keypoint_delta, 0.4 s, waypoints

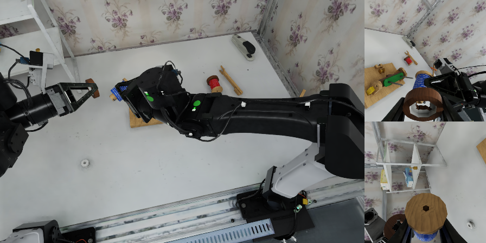R -147 465 387, -73 33 60, 32 94 -12, 36. L -221 432 368, 78 14 61, 51 -70 -50, 47. Camera 712, 0 84 54, 100 0 0

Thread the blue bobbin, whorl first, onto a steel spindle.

R503483499511509502483443511 L520511503483517514536460464
